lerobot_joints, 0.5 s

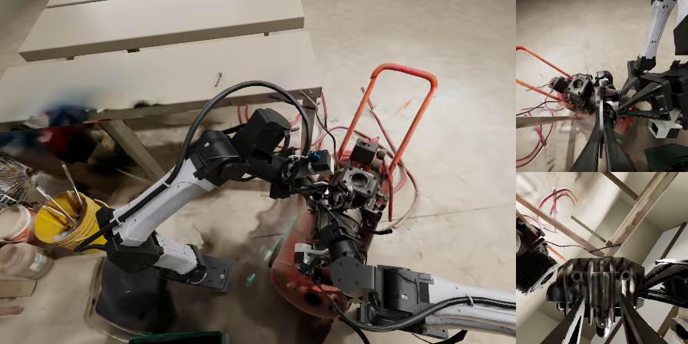R joints 89 57 43 -9 64 -105, 158 -49 747, 90 40 -17, -11 59 80, 43. L joints -48 83 100 -63 26 30, 191 -6 804, 10 -75 -66, -99 -7 -8, 5. Camera -86 8 1343, 47 18 -87, 20 -98 -9
{"right_j1.pos": 88.6, "right_j2.pos": 56.6, "right_j3.pos": 43.3, "right_j4.pos": -8.9, "right_j5.pos": 63.6, "right_j6.pos": -105.4, "right_grip.pos": 47, "left_j1.pos": -47.9, "left_j2.pos": 83.2, "left_j3.pos": 99.6, "left_j4.pos": -63.3, "left_j5.pos": 25.9, "left_j6.pos": 30.5, "left_grip.pos": 5}

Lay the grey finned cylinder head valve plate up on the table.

{"right_j1.pos": 89.0, "right_j2.pos": 56.9, "right_j3.pos": 43.6, "right_j4.pos": -9.2, "right_j5.pos": 64.0, "right_j6.pos": -105.0, "right_grip.pos": 70, "left_j1.pos": -48.1, "left_j2.pos": 83.1, "left_j3.pos": 99.3, "left_j4.pos": -63.0, "left_j5.pos": 25.8, "left_j6.pos": 31.3, "left_grip.pos": 0}
